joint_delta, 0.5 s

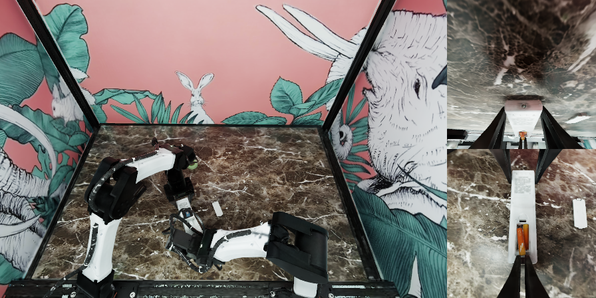R joints 75 103 54 -19 26 46, 169 36 38, 51 22 -83, 40 -92 0, 5. L joints -28 126 92 -65 11 -50, 313 96 18, -24 -10 -97, 39 -92 0, 48. Camera -122 -56 882, 63 0 -77, 0 -100 1

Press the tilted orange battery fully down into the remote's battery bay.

R491520524503502501500 L499496489515487514489
